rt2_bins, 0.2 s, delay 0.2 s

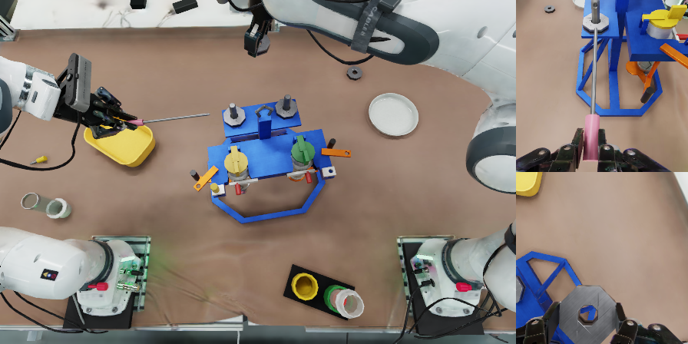R 514 40 400, 11 16 -98, 92 -40 3, 58. L 332 367 331, 10 -59 -80, -99 -16 0, 16. Camera -14 30 934, 33 2 -94, 0 -100 -2

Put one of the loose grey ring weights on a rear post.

0 115 135 127 126 129 137 200 128 128 128 128 128 128 254
